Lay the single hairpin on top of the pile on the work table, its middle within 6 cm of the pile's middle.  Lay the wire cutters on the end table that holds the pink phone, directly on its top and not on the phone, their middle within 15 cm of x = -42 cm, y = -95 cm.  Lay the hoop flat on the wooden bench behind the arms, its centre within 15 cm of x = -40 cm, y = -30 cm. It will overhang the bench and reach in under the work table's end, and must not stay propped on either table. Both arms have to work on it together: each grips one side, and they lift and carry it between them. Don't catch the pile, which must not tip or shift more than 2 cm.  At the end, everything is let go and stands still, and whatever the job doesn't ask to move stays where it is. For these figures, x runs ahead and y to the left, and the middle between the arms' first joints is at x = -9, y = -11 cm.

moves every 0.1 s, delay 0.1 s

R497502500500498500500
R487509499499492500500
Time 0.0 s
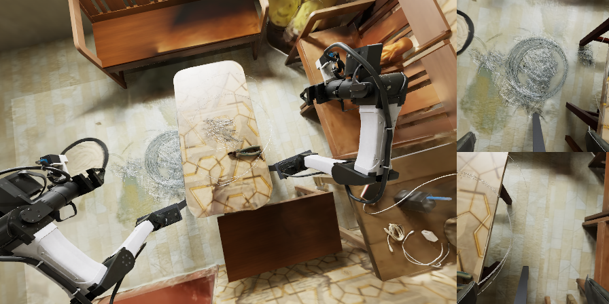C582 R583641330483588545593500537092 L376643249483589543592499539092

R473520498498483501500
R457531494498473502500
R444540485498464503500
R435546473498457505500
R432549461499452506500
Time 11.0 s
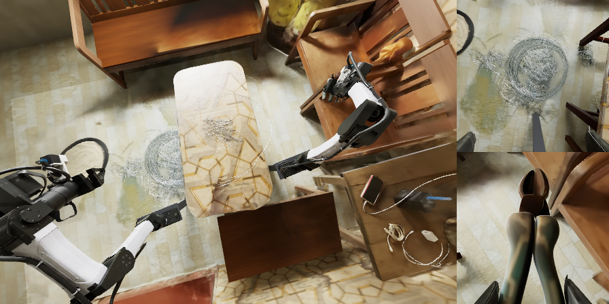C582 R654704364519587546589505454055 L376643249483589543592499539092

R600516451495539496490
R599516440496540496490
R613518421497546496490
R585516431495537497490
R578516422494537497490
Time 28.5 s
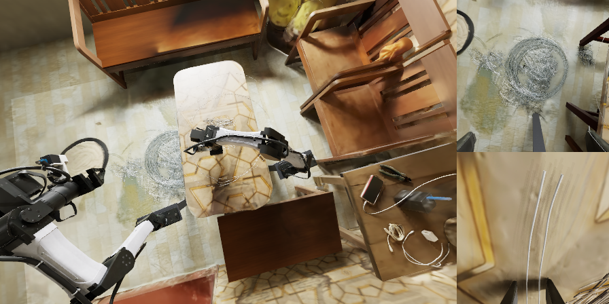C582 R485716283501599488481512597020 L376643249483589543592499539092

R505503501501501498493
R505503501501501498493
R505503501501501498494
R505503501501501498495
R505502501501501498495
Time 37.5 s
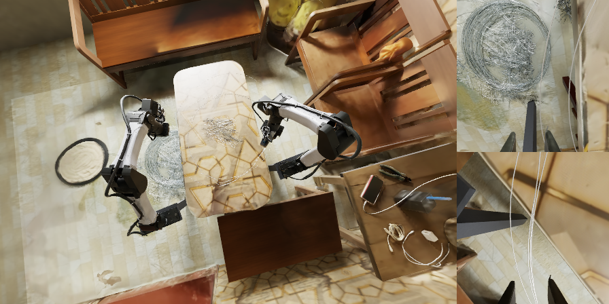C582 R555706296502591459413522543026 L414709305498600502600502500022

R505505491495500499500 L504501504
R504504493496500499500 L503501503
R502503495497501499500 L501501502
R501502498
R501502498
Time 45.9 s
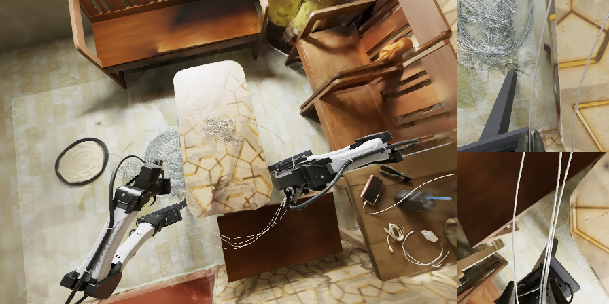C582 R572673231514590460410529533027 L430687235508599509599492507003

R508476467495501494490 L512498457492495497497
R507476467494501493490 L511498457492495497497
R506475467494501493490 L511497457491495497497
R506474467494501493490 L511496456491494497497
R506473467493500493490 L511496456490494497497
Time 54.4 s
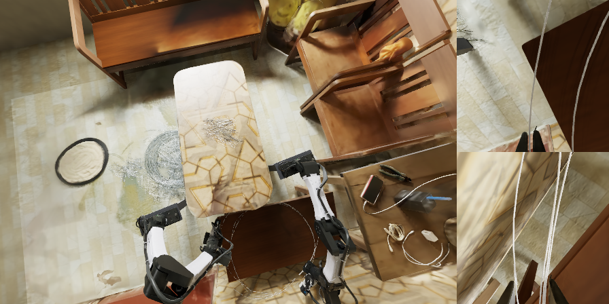C582 R615748113495594465426520564027 L481748163503599511597500476003

R491524500 L495517506505500503497
R492521500 L495514505505500503497
R492519502 L495512505505500503497
R493516502 L496511505504500503497
R493516502 L496510505504500503497
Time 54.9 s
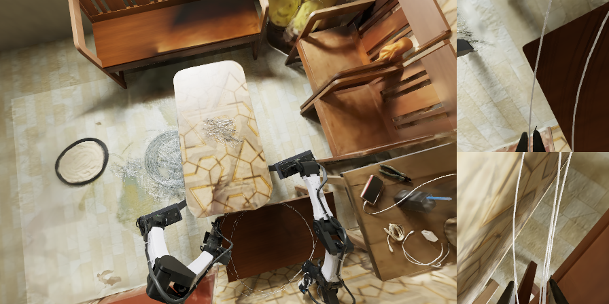C582 R615751112495594466426519564027 L481750163503599512597500476003

R493516502 L496510505504500503497
R493516502 L496510505504500503497
R493513501 L496509504504500502497
R494507499 L497506503
R496499496 L499503501
R497498497
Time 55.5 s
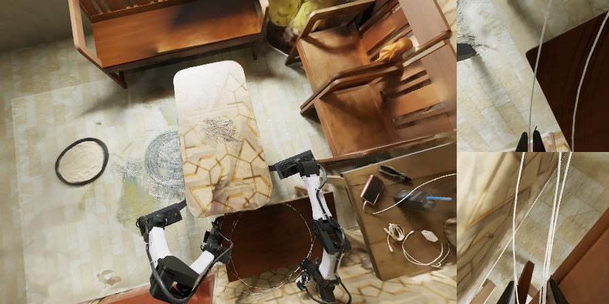C582 R614755113494594468426518565027 L481752164502599516597502476003

R498498498
R498499499
R498500500
R498500500
R498500500
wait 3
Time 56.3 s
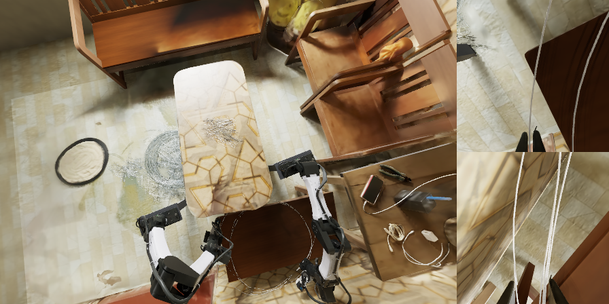C582 R613755113494594467426518565027 L481753164502599516597502476003

hold
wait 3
R500500500501500500527 L499500500500500501527
R500500500501500500527 L499500500500500501527
R501501501501500499521 L500499500499500500517
R503505504 L502497499
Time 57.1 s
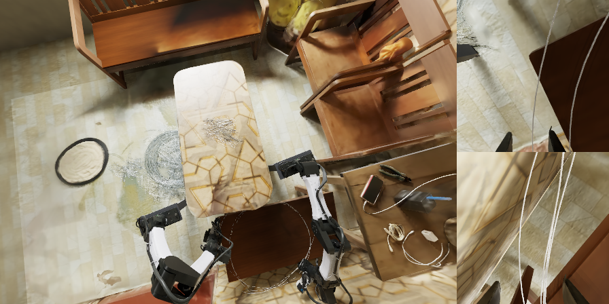C582 R613753111492593465425517564052 L480753164501599517597503476028

R503506505502501498500 L502497499
R502506505502501498500 L502497499
R504492509 L502484497
R505478514 L501470494
R506462515 L504457491
R508449512498501497500 L510451487497500495500
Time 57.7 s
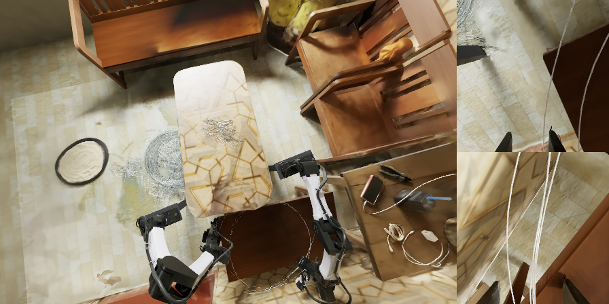C582 R612754118491595471425512565053 L477747165497598518597508476029

R509437505495501497500 L511452485497500495500
R510429502493501497500 L511453485497500495500
R510442497493500497500 L510467488497499495500
R510460497495500498500 L510480490497499495500
R509476499497500498500 L508490493498499497500
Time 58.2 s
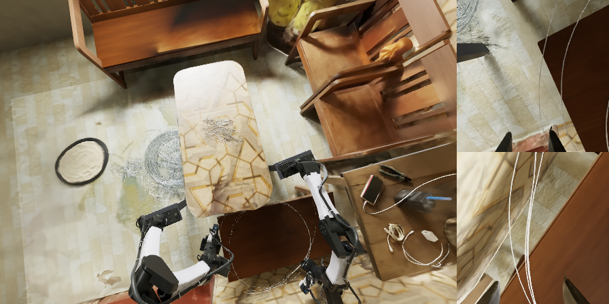C582 R612740120491595469426514566053 L478734162499598518597506475029

R509483501 L506492494498500497500
R509482499497500498500 L507492494498500497500
R509482499497500498500 L506493495498500497500
R508482498497500498500 L506493495498500497500
R505482495496500498500 L505494496
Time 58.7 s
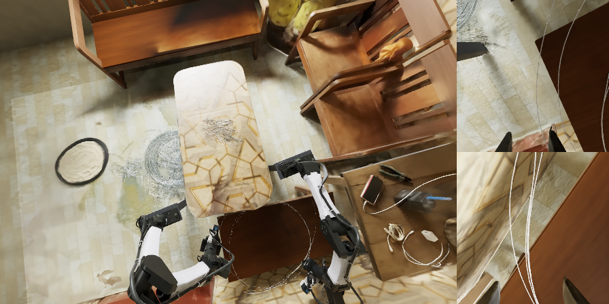C582 R613739121492595470426514566053 L479733162499599517597505476029

R502487496497500499500 L503497497
R500496498
R499502500
R499504501
R499504500
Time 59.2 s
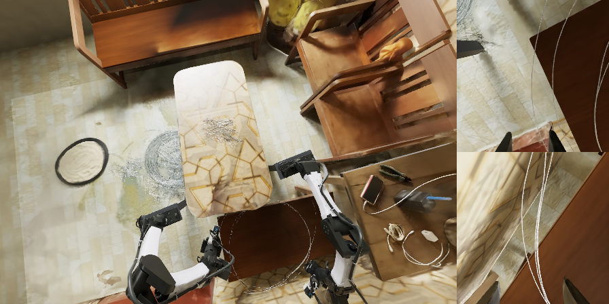C582 R614734120493594467426517565053 L480732161501599516597503476029

R499503500
R499502500
R499502500
R499502501
R499502501
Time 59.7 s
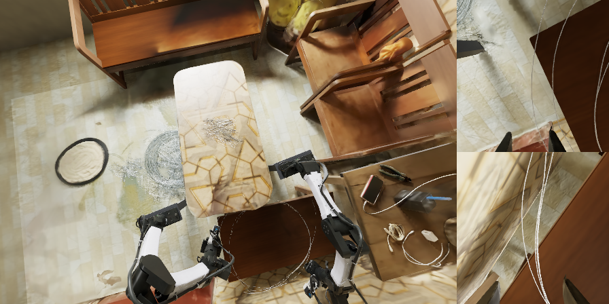C582 R614734120493594467426518565053 L480732161501599516597503476029

R499502501
R499502500
hold
hold
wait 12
R500502501
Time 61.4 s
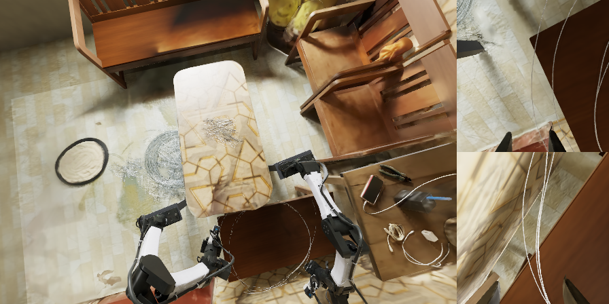C582 R614734119493594466426518565053 L480732161501599516597503476029

done
